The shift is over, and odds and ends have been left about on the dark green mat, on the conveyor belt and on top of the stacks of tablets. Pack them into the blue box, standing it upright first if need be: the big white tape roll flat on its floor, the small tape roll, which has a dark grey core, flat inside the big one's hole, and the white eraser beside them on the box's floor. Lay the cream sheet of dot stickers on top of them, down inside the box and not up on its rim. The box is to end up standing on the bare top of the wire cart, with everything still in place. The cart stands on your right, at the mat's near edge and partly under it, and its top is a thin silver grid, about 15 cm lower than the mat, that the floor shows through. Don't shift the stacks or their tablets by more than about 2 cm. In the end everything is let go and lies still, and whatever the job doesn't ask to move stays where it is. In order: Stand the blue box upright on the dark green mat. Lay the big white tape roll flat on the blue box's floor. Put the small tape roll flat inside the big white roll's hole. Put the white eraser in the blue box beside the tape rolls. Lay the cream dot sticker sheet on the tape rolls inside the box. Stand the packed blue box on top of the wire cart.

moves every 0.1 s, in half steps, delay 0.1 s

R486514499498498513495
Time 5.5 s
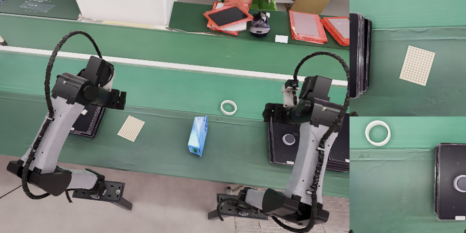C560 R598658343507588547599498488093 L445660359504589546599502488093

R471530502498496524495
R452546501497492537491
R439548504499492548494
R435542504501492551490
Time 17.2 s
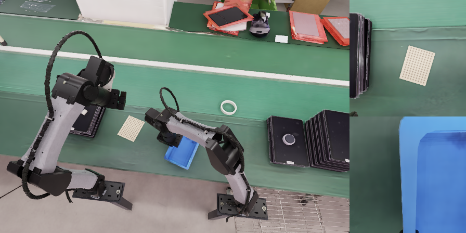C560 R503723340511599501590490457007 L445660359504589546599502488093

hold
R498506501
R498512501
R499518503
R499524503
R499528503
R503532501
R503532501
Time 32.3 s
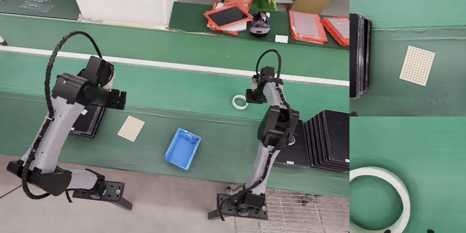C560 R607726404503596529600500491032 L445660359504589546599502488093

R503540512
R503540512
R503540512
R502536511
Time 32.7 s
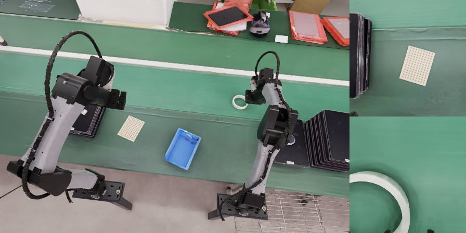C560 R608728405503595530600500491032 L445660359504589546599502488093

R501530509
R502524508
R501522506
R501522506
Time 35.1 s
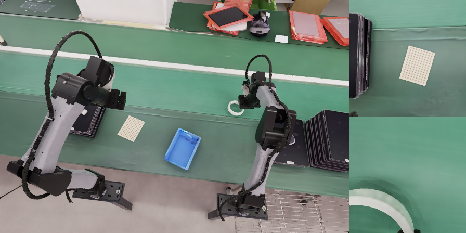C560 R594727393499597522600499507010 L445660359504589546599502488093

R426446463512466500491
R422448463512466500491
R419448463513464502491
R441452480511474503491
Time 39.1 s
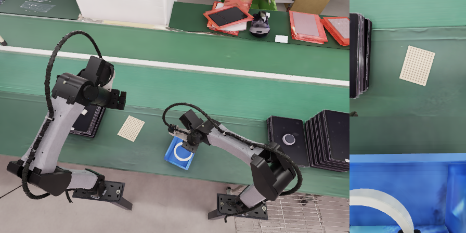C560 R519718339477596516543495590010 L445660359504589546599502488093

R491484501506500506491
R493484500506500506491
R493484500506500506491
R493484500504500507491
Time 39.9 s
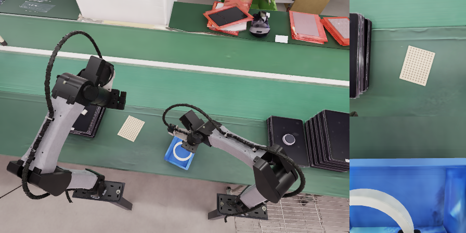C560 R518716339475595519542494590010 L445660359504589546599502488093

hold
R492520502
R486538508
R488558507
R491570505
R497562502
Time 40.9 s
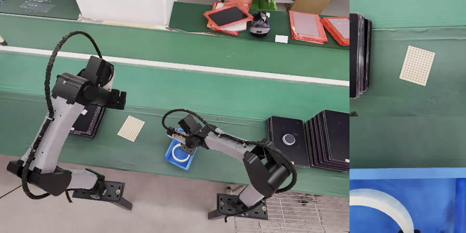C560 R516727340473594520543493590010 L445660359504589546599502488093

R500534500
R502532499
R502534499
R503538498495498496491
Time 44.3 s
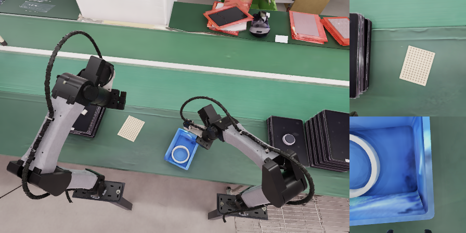C560 R538715343479596518551496586027 L445660359504589546599502488093

R591484484492502495506
R591484484492502495500
R560488483493498497500
R557486482493498497505
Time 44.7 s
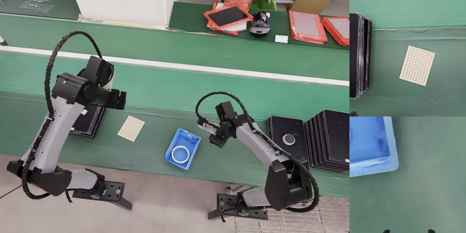C560 R553714343482597516556497583033 L445660359504589546599502488093

R563486485495498496505
R582482488495502496500
R592480489495504496506
R587478489495502496506
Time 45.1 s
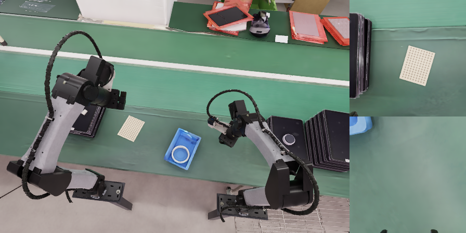C560 R565714343485598514559498580040 L445660359504589546599502488093

R584474491495502496500
R552474497
R552476497498498497505
R561482496496498498505
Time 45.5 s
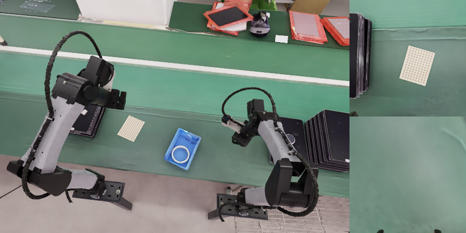C560 R576712343487598514562497578045 L445660359504589546599502488093

R581482495493502497500
R590482497493504497506
R584482496492502495506
R583482494492502495500
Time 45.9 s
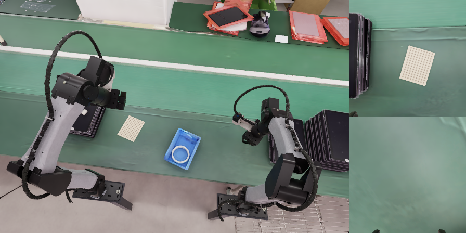C560 R591711344489599513566497575053 L445660359504589546599502488093

R585482493492502495505
R586482492491504494505
R586482492491502494500
R585482490490502492506
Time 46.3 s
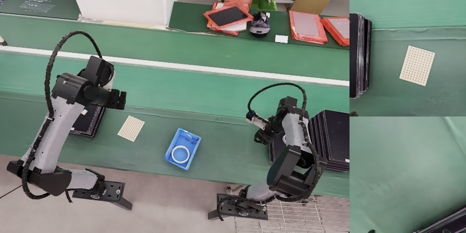C560 R605710346492599512570497571057 L445660359504589546599502488093

R587482489490504492506
R587482489490504492500
R587484489490504495505
R584484489490504495505
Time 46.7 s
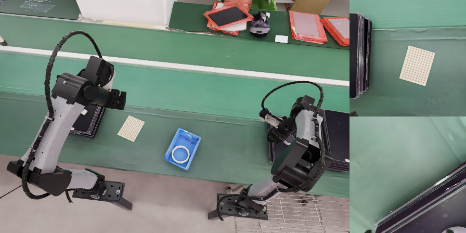C560 R621708347496599512573495568065 L445660359504589546599502488093

R576486487490504495500
R553486484491502496500
R542486484490502499505
R536488485490502499505
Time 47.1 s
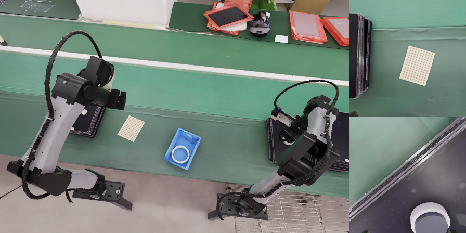C560 R632707347499599511575494566069 L445660359504589546599502488093

R534488486490502499500
R528490485492502498500
R521490485493502500500
R517490485493502500500
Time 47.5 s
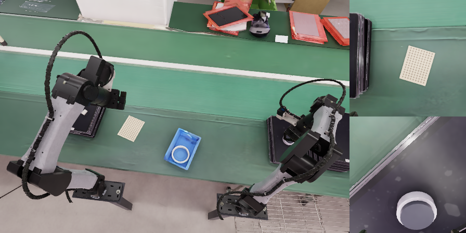C560 R637707347500600510576493565072 L445660359504589546599502488093

R518490487493502500500
R518490487491502501500
R518490487491502501500
R512492486491502501500
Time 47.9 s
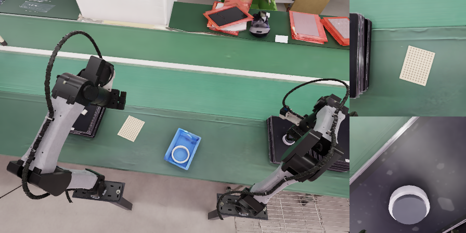C560 R640706348501600510577493564072 L445660359504589546599502488093

R504492484491500501500
R500492484494500501500
R501492486494500501500
R501492486494500501500
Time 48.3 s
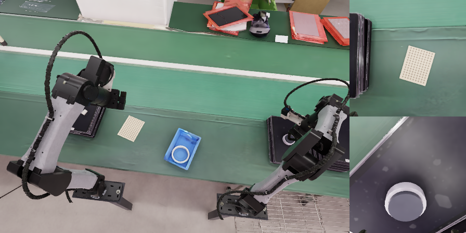C560 R641707347501600509577494564072 L445660359504589546599502488093

R499492487494500501500
R498494489
R498498492
R499500494
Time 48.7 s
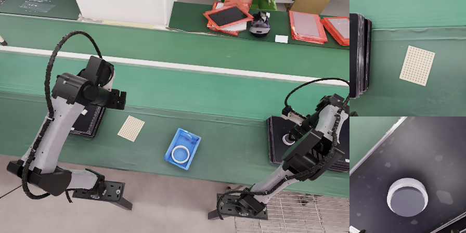C560 R641705346501600507577495564072 L445660359504589546599502488093

hold
hold
hold
hold
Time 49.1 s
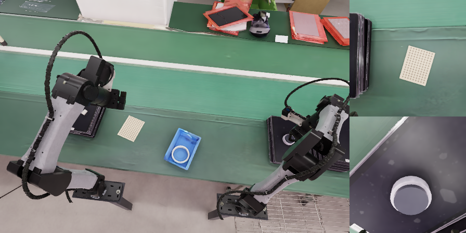C560 R641706345500600506577496564072 L445660359504589546599502488093

hold
R502520503
R503536505
R503546505
R502550503
R503544505
R506536506
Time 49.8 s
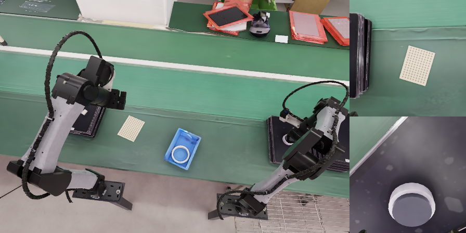C560 R641711345499600505577497564072 L445660359504589546599502488093

R506532506
R503530505
R502530503
R501530502
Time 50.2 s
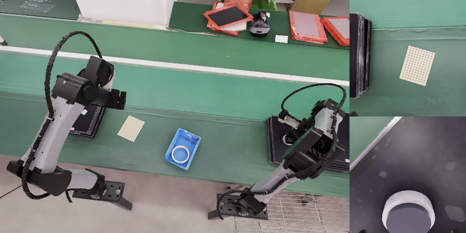C560 R642715346500600506577496564072 L445660359504589546599502488093

R501528502
R500522500
R499516498
R497512499
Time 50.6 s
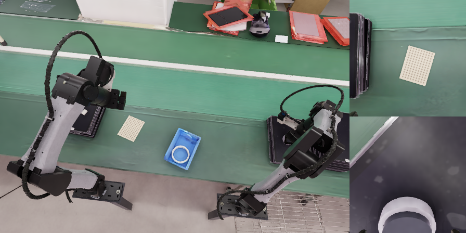C560 R642717347500600506577496564072 L445660359504589546599502488093

R496512498
R496512498
R496512498
R497508499
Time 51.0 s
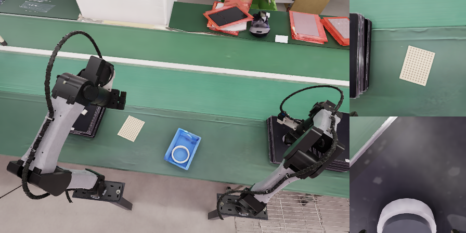C560 R642718346500600506577496564072 L445660359504589546599502488093

hold
hold
hold
hold
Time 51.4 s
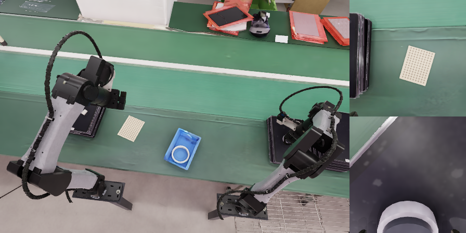C560 R642718346500600506577496564072 L445660359504589546599502488093

hold
R499500498500500500460
R499500498500500500460
R499498498500500500460
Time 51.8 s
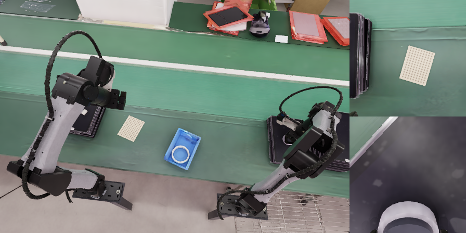C560 R642718346500600506577496564051 L445660359504589546599502488093

R500498500502500499460
R500498500502500499460
R500498500502500499460
R486470497
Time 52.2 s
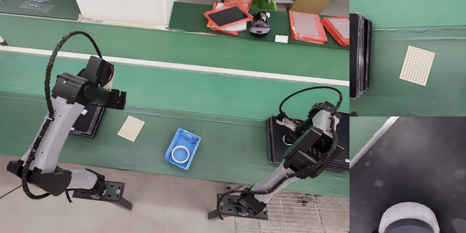C560 R642719346500600506577496564051 L445660359504589546599502488093

R473442493
R444444489
R420450488500502500490
R403470486
R428484490
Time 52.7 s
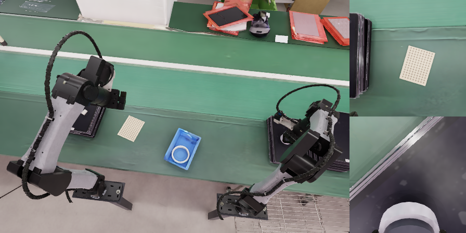C560 R632713345500600507575495565051 L445660359504589546599502488093

R434490488498508501490
R434488491502510499490
R418486489502510499490
R436480499505508497490
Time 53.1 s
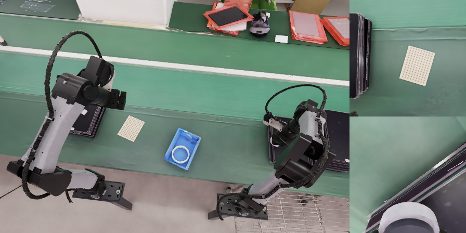C560 R619714342498600504576499565051 L445660359504589546599502488093

R442482500507508496490
R438488498504510495490
R421490494502510496490
R439486500503508498490
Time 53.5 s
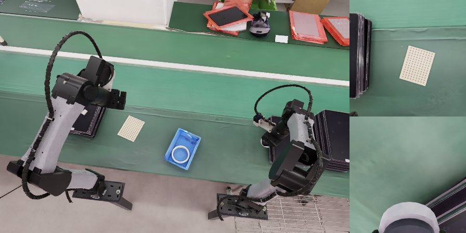C560 R608713341499600504576498565051 L445660359504589546599502488093

R442486500505510497490
R437488496505512497490
R420490492503510498490
R438488498504508500490
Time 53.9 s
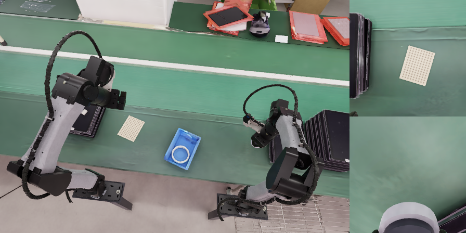C560 R596713340499600504576498565051 L445660359504589546599502488093

R442488498504512500490
R436490495503512498490
R418492492503510498490
R437488496504510500490
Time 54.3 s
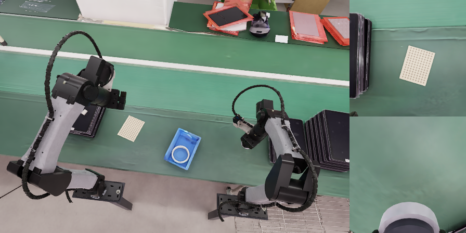C560 R584713339500600504576497565051 L445660359504589546599502488093

R441490496504514500490
R438490493504514500490
R419492490502512499490
R438490493504510500490
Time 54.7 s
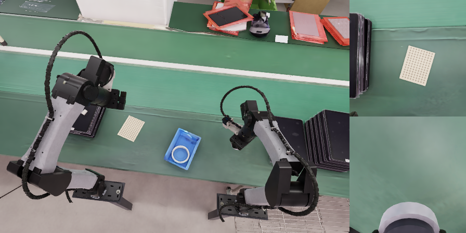C560 R573713337500600505576497565051 L445660359504589546599502488093

R441490496504514500490
R436490495504514500490
R420490492504512500490
R437490496503512501490
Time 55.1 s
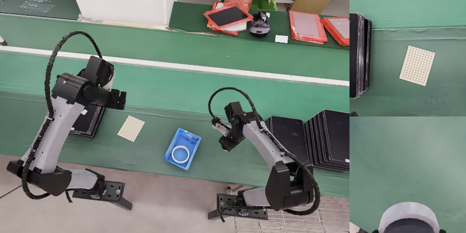C560 R561713335500600505577497564051 L445660359504589546599502488093

R442490500503514501490
R434490503503514501490
R416488504504512500490
R433488505504510500490
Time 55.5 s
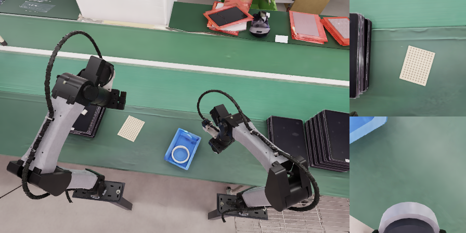C560 R550713333500600504577498563051 L445660359504589546599502488093

R436488506504514500490
R430488505504514500490
R413488504505512501490
R432488504504510502490
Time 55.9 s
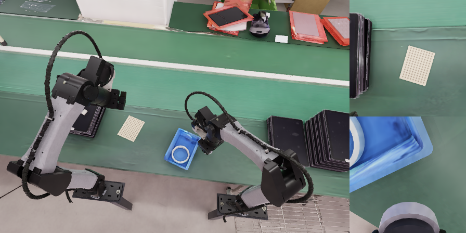C560 R539713332500600504578497562051 L445660359504589546599502488093

R434488503504512502490
R428488504504512502490
R417488501504510502490
R430490500503508501490
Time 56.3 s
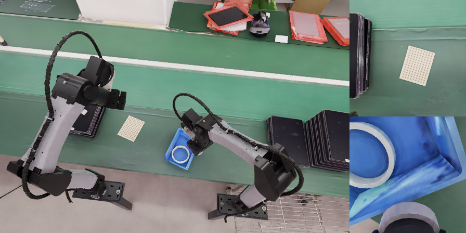C560 R527713331499600505579498561051 L445660359504589546599502488093

R445494503503510501490
R455496504502510499490
R459498502502508499490
R462498502504508500490
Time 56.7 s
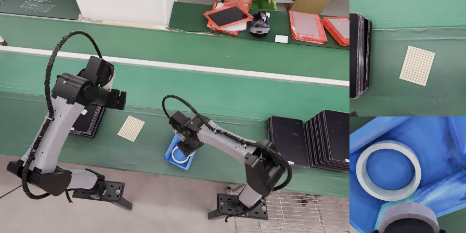C560 R520714330500600504580498560051 L445660359504589546599502488093

R470496504504506500490
R472494508504506500490
R471494510505506501490
R473494509505504501490
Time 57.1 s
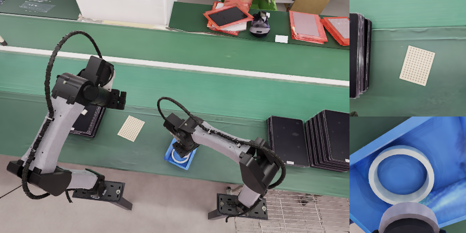C560 R516715329500600504581498559051 L445660359504589546599502488093

R475494508505504501490
R474494511505504501490
R478492513505504501490
R482492513505504501490
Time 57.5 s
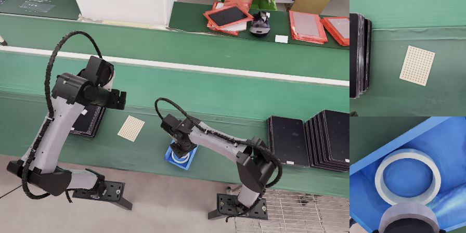C560 R514716329500600503581498558051 L445660359504589546599502488093

R486490511505502501490
R487490510505502501490
R487490510505502501490
R487490510505502501490
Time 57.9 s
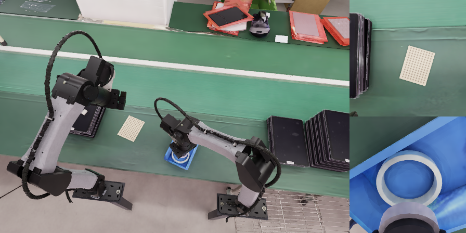C560 R514716329500600504582498558051 L445660359504589546599502488093

R491492508
R496496505
hold
hold
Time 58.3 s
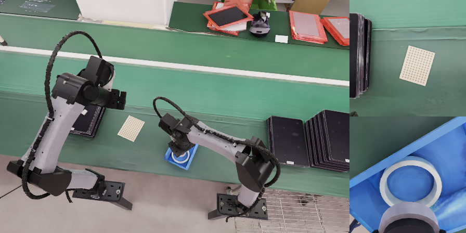C560 R512715330500600506582497557051 L445660359504589546599502488093

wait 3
R501514502
R505530504
R505550504
R507562503
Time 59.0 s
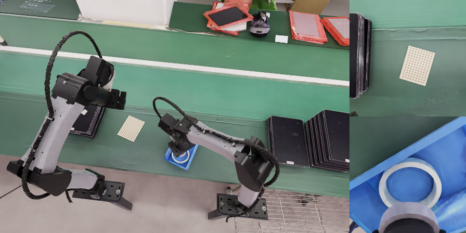C560 R512717330499600506582497557051 L445660359504589546599502488093

R505562504
R501542506
R501534509
R501530506
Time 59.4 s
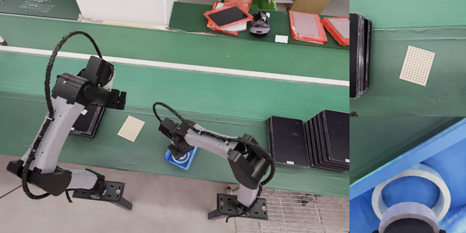C560 R512724330500600506582497557051 L445660359504589546599502488093

R505534504
R508536502
R508534502
R508530502
